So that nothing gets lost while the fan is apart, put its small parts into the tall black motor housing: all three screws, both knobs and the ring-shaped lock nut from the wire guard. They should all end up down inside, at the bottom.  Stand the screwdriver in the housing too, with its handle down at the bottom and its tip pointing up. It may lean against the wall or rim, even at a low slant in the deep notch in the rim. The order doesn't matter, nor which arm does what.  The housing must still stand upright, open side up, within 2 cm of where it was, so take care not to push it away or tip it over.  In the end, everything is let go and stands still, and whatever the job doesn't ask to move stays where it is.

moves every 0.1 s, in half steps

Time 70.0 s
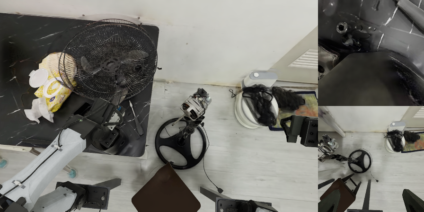C573 R593627278500588547600503494092 L447689281501599511582505443022

hold
hold
hold
R470492499504494500500 L502478505509500495500
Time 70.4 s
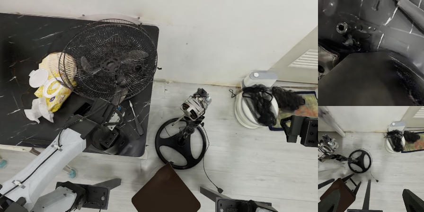C573 R593627278500588547600503495092 L447689281502599512582505443022

R442482499506490500500 L503458508516500491500
R448482496506492500500 L503458508516500491500
R445492497506494502500 L503460508516500491500
R436504503505492504500 L502466505514500493500
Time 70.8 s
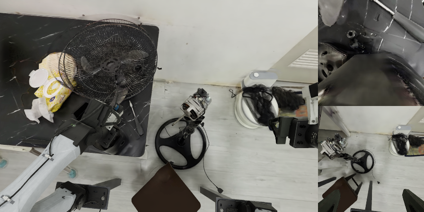C573 R583625279495587550600504503092 L448684282506598520582507443022

R438510503504490506500 L502466505514500493500
R436522503501488509500 L500452511511498494500
R429528504502484512500 L496440516509496495500
R419532504501480513500 L497420529511494494500
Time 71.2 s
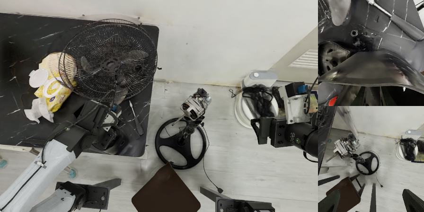C573 R571629281487585551599507513092 L447678282507597522582507443022

R435524500501484513500 L502422538514494493500
R434526499501482513500 L494434532509490493500
R426528501504480517500 L482448523501488496500
R414532500504476517500 L475452525499488497500
